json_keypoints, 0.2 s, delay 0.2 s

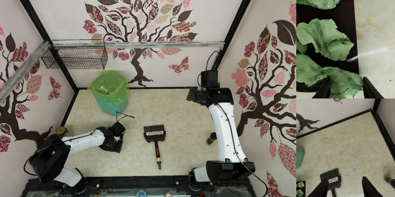R 349 -306 348, 65 0 -76, -25 -95 -21, 56. L 203 146 27, 11 -3 -99, -24 -97 0, 50. Camera -127 -53 901, 65 -1 -76, -2 -100 0
{"right": {"points": [271.7, -305.2, 440.0, 358.6, -269.7, 356.2, 339.9, -341.4, 340.6]}, "left": {"points": [190.1, 149.3, 146.0, 194.4, 111.7, 26.9, 211.5, 179.4, 26.6]}}

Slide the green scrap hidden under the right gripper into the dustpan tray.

{"right": {"points": [271.8, -304.8, 439.8, 358.9, -269.5, 356.2, 340.1, -341.3, 340.6]}, "left": {"points": [190.5, 150.3, 148.5, 196.3, 115.5, 29.5, 211.7, 176.7, 29.1]}}
